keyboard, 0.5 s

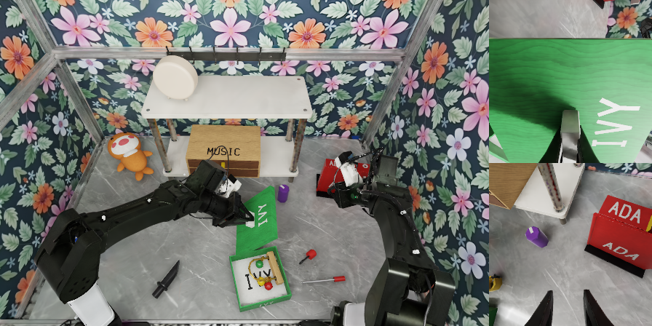R 281 705 488, -31 73 61, 94 12 33, 31. L 17 717 397, 79 61 -2, 61 -79 -1, 14. Camera 883, 1 76 65, 100 -1 0

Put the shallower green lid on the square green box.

R> d85 f8 w42 k10 e19 l7 L> d9 f24 s79 q9 j27 x14
